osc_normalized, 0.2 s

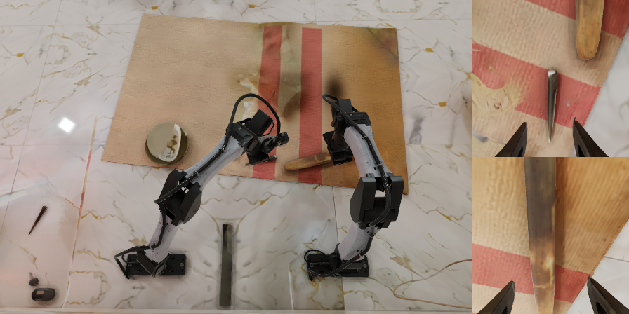R 374 -312 84, -1 -9 -100, -97 -24 3, 72. L 375 -58 81, 9 -34 -94, -97 -26 0, 44. Camera -8 6 1112, 34 3 -94, 0 -100 -3

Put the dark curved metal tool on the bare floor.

[0.004, 0.002, 0.002, 0.000, 0.000, 0.000, -0.58, -0.001, -0.003, 0.000, 0.000, 0.000, 0.000, 0.05]
